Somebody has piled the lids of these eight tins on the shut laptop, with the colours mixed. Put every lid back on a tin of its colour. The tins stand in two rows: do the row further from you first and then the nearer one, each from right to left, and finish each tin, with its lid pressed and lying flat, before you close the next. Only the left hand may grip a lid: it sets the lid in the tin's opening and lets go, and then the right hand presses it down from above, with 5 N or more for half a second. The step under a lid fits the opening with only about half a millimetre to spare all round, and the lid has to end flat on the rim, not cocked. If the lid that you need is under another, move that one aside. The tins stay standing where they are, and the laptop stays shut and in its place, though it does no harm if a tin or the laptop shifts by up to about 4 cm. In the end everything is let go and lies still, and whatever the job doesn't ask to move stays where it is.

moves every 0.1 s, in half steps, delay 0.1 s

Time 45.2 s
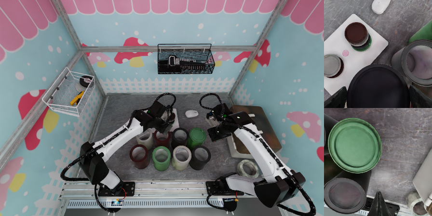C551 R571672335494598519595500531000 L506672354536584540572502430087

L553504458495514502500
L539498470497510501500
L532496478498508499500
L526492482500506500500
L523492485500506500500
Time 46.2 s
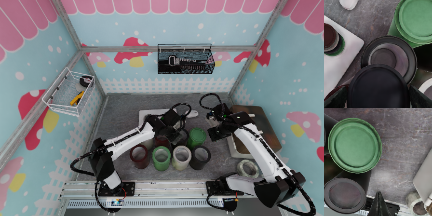C551 R571672335494598519595500531000 L520678344538587531561501421087

L512492492500502500500
L509492493
L505488498
L502484501
L501482503
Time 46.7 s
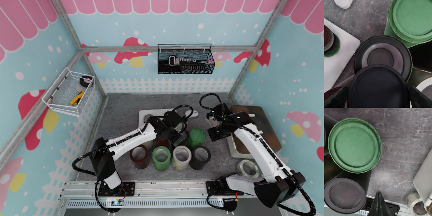C551 R571672335494598519595500531000 L522679342538588529560501420087

L501482503
L501482503
L499486502
L496492499
L495498496
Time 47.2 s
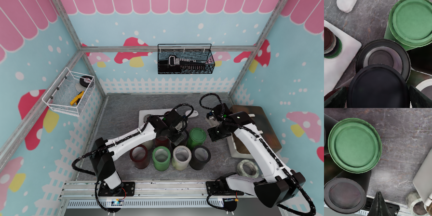C551 R571672335494598519595500531000 L522677343539587530561501420087

L495498496
L498496499
L498496499
L500496500
hold
